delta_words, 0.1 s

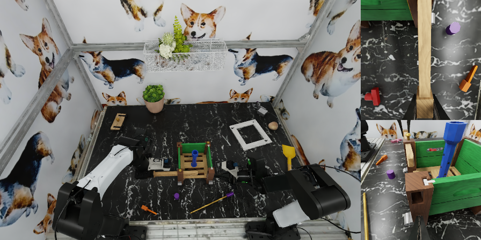R 156 820 353, -94 31 15, 16 1 99, 0. L -138 777 346, 26 97 1, 3 0 -100, 18. Camera 891, -1 76 64, 100 1 0

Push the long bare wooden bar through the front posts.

R right 0 L right 11 away 4 tipleft 1 close 3
